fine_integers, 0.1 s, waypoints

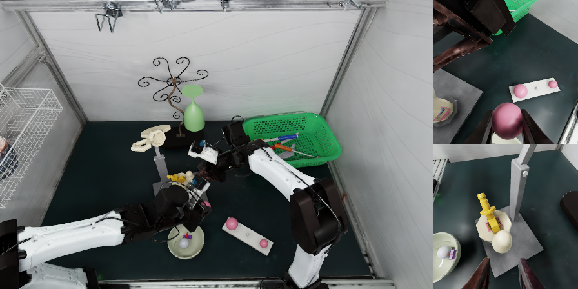R 334 -12 185, 9 78 -62, 99 -13 -3, 35. L 214 -28 167, 50 -62 -61, -70 -70 14, 35. Camera -140 -65 878, 65 0 -76, -1 -100 0
33441,-1214,18487,-18111,-15595,-8514,3469,21427,-2773,16727,23112,-8732,10501,3477

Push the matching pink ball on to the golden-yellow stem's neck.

33345,-1190,18475,-18066,-15576,-8504,3438,21900,1257,21401,19181,-10658,11295,0
